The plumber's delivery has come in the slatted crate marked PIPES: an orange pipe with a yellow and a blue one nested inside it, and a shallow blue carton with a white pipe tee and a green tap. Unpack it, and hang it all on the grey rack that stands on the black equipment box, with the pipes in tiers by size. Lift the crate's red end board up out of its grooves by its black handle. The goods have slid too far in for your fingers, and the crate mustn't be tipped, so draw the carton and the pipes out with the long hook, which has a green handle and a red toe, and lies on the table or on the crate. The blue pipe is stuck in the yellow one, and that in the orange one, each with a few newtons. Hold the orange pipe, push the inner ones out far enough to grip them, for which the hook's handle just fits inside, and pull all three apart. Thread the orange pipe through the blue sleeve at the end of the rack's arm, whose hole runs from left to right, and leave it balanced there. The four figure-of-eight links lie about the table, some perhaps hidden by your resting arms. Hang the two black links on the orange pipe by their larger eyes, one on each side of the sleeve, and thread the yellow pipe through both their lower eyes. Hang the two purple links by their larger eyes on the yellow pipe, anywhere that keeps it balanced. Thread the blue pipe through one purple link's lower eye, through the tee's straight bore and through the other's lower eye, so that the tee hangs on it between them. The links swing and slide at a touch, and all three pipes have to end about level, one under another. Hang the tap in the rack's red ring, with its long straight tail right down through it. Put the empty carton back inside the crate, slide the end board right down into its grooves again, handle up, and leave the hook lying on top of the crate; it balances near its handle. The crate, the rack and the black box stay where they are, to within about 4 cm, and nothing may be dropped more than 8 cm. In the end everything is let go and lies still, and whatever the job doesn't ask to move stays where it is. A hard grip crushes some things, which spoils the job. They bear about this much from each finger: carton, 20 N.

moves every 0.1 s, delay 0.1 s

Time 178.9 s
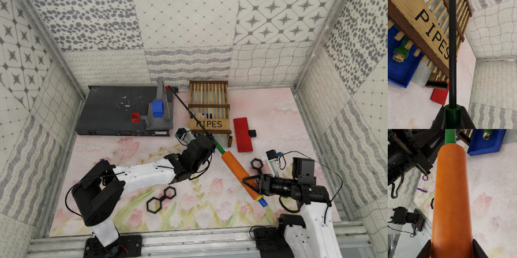C555 R541692329416541536553576538041 L512693374539549578546416529017

L495497512
L497496509
L498495509
L498494510
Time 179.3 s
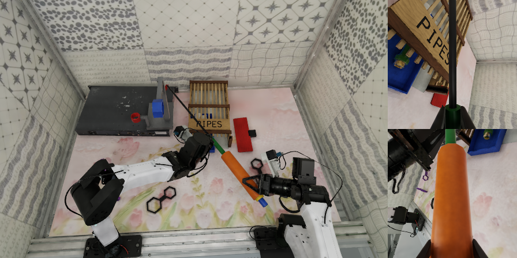C555 R540692329416541536553576538041 L511693376539549578545416530017

L498493510
L499493509
L502491506
L505490504502502498490
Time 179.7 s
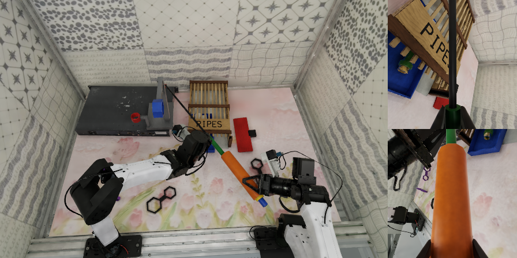C555 R540692329416541536553576538041 L509694377538550578547417531017

L505490504502502498490
L504491504502502498490
L505491504502502498490
L504491504
L504491504
L503493503
